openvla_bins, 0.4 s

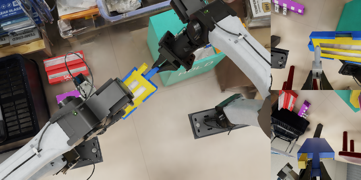R 60 -62 842, -59 47 66, 74 64 20, 14. L -68 60 830, 15 1 99, 80 -58 -12, 13. Camera 1157, 0 -17 -99

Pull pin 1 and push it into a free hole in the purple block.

127 128 128 128 128 128 0 92 128 135 106 127 147 0
